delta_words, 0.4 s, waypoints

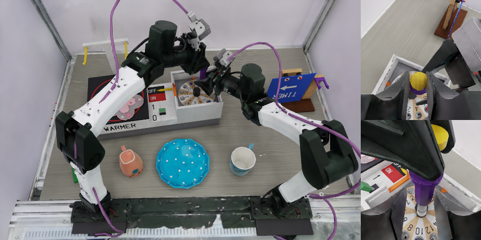R 51 702 587, -80 6 60, 60 -4 80, 35. L 57 619 589, 81 34 49, 51 0 -86, 22. Camera 938, -3 86 51, 100 3 0

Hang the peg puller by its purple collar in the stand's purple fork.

R right 5 down 15 away 1 tipnear 2 cw 1 open 1 L tipright 1 close 22
